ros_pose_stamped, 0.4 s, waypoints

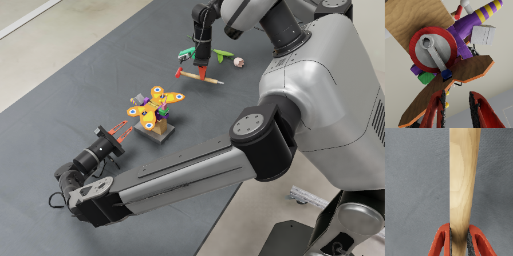R 389 -250 91, -10 18 -98, 33 -92 -21, 13. L 460 117 125, -9 -100 0, 81 -7 59, 18. Camera -115 694 983, 34 -58 -74, -86 -50 0
right_pose: {position: {x: 0.3889, y: -0.2497, z: 0.0907}, orientation: {x: -0.980, y: -0.171, z: 0.033, w: 0.100}}
right_gripper: {position: 0.0125}
left_pose: {position: {x: 0.4597, y: 0.1174, z: 0.1255}, orientation: {x: 0.642, y: 0.293, z: -0.350, w: 0.616}}
left_gripper: {position: 0.0181}

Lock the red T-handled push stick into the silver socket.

right_pose: {position: {x: 0.4226, y: -0.2201, z: 0.1283}, orientation: {x: -0.969, y: -0.184, z: -0.008, w: 0.163}}
right_gripper: {position: 0.0000}
left_pose: {position: {x: 0.4589, y: 0.1162, z: 0.1261}, orientation: {x: 0.692, y: 0.137, z: -0.200, w: 0.680}}
left_gripper: {position: 0.0189}
